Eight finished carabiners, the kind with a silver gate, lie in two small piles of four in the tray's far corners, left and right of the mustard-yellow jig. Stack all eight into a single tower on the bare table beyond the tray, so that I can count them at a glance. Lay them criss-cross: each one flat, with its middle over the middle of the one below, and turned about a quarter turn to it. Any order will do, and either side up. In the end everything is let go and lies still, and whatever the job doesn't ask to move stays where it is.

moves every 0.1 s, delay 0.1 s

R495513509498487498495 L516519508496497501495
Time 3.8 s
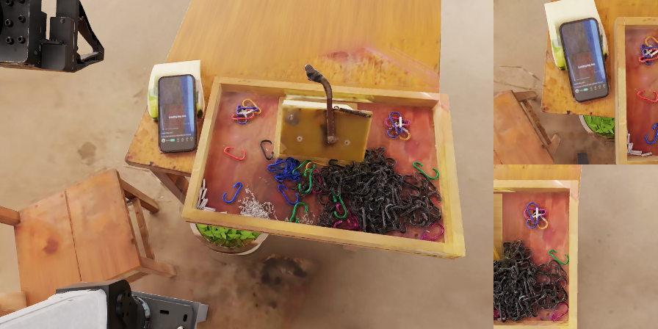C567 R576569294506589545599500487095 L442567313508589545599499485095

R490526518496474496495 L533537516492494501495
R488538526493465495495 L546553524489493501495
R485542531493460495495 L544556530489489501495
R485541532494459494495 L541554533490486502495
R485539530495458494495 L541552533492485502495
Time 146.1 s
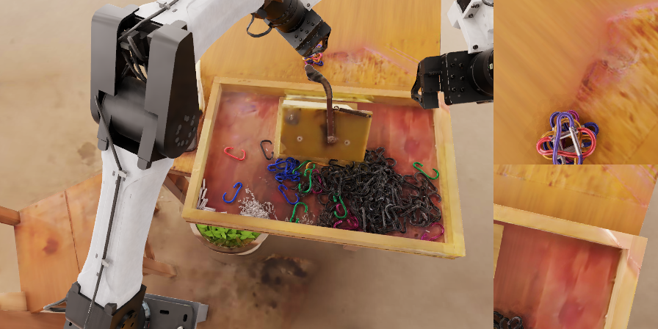C567 R566610326496591541600500508091 L522624371548583530553500415081

L487458491501500497505
L492478494
L494489495
L495491497
L496491500
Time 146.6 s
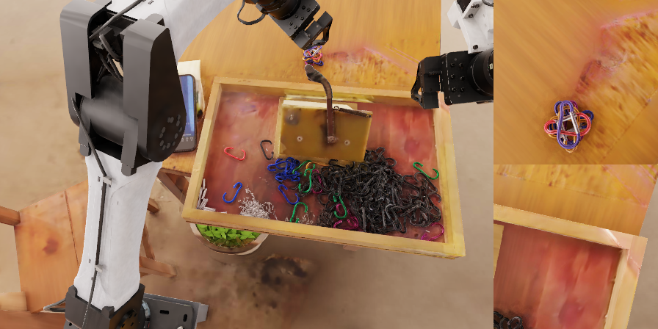C567 R566610326496591541600500508091 L519617369548582530553500415094

L497490502
L497489502
L497489502
L497488502
L497487502
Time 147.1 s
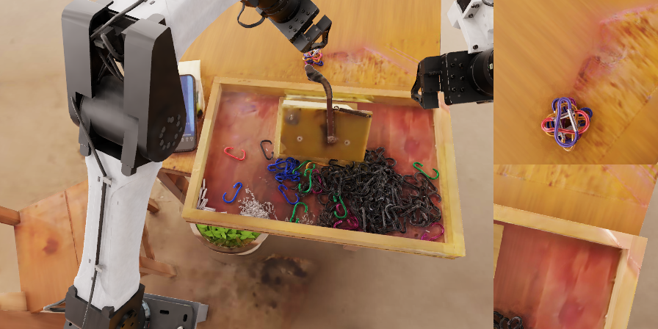C567 R566610326496591541600500508091 L519618369548582530553500415094

L497487502
L497487502
L497487502
L497487502
L497487502
L498488501
L500488500
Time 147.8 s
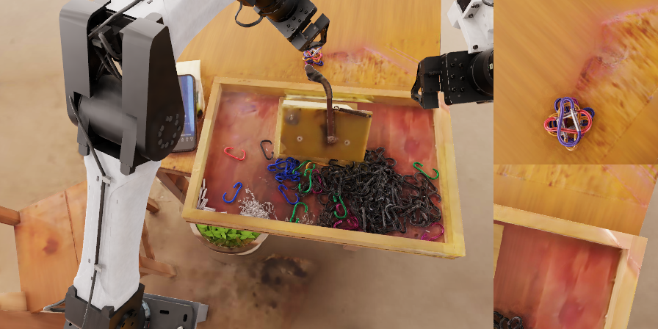C567 R566610326496591541600500508091 L518618370549582530553499415094

L500488500
L500488500
L500488500
L500488500
L500488500
L500488500
L500489500
L499489500
L499491500
L499491501
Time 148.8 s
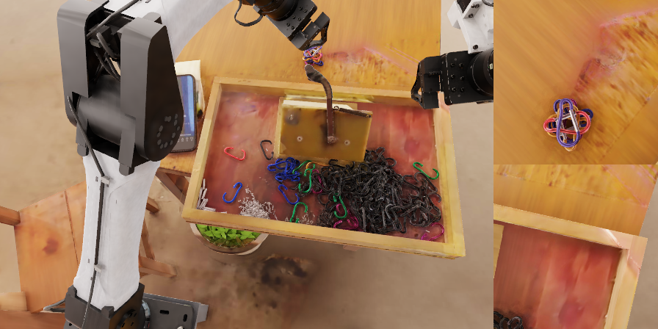C567 R566610326496591541600500508091 L519617370550581530553498415094

L499492501
L499492501
L500492501
L500492501
L500492501
L500492501
L500492501
L500492501
L500493501
L500493501
L500495500
L500497500
L500498500
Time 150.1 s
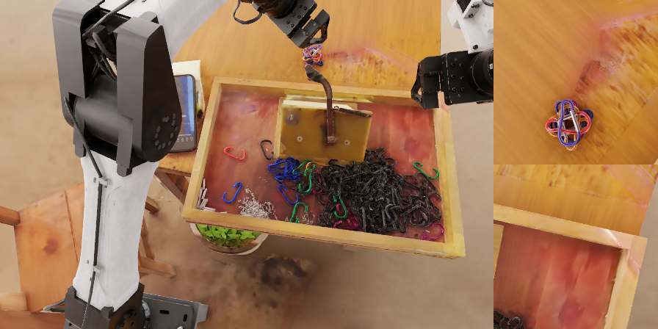C567 R566610326496591541600500508091 L518616370550581530553499415094

hold
hold
hold
hold
hold
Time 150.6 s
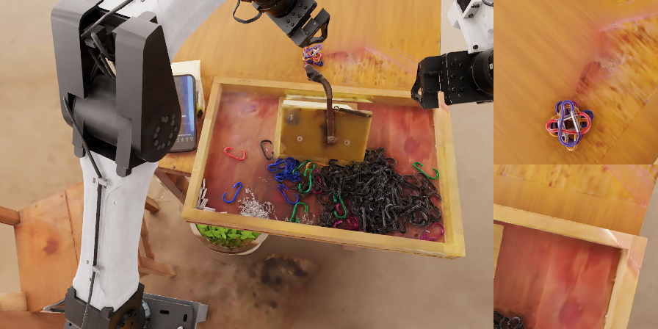C567 R566610326496591541600500508091 L518615370550581531553499415094

hold
hold
hold
hold
hold
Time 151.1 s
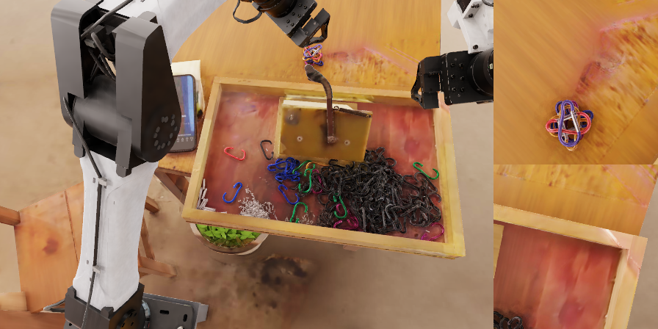C567 R566610326496591541600500508091 L518615370550581531553499415094

hold
hold
hold
hold
hold
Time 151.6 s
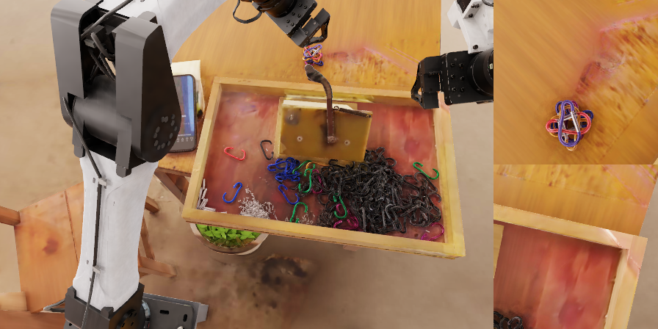C567 R566610326496591541600500508091 L518615370550581531553499415094

done
